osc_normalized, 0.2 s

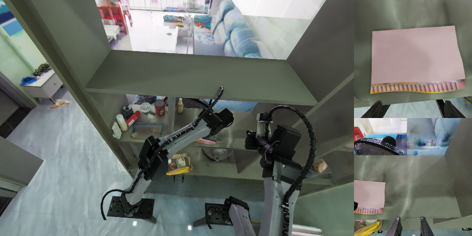R 271 -281 611, 84 -3 -54, -2 -100 3, 23. L 331 -102 482, 42 0 -91, -13 -99 -7, 69. Camera -81 31 1127, 62 1 -79, 6 -100 3

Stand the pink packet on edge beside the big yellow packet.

[0.000, 0.000, 0.000, 0.000, 0.000, 0.000, 0.49, 0.160, -0.038, -0.043, -0.037, -0.030, 0.023, -0.51]
